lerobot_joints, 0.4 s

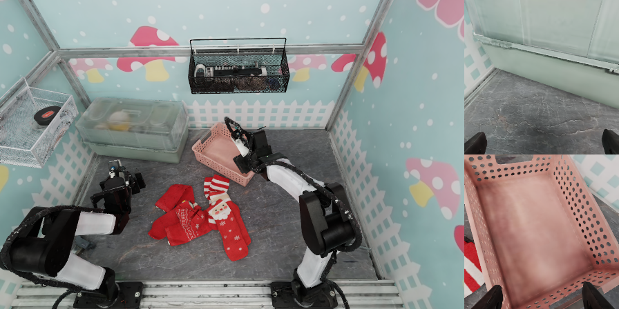R joints 21 99 70 -14 -1 -19, 449 -129 156, 66 27 -70, 56 -80 22, 65. L joints -7 89 21 50 -24 -6, 387 333 118, 90 31 -29, 32 -95 -2, 94. Camera -120 -78 881, 62 0 -78, 0 -100 0
{"right_j1.pos": 20.6, "right_j2.pos": 99.5, "right_j3.pos": 69.8, "right_j4.pos": -14.0, "right_j5.pos": -1.2, "right_j6.pos": -19.1, "right_grip.pos": 69, "left_j1.pos": -6.9, "left_j2.pos": 88.7, "left_j3.pos": 21.5, "left_j4.pos": 49.9, "left_j5.pos": -23.7, "left_j6.pos": -5.7, "left_grip.pos": 100}

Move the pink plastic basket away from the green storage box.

{"right_j1.pos": 26.4, "right_j2.pos": 120.1, "right_j3.pos": 100.9, "right_j4.pos": -40.5, "right_j5.pos": -8.1, "right_j6.pos": -28.2, "right_grip.pos": 61, "left_j1.pos": -6.9, "left_j2.pos": 88.7, "left_j3.pos": 21.5, "left_j4.pos": 49.9, "left_j5.pos": -23.7, "left_j6.pos": -5.7, "left_grip.pos": 100}
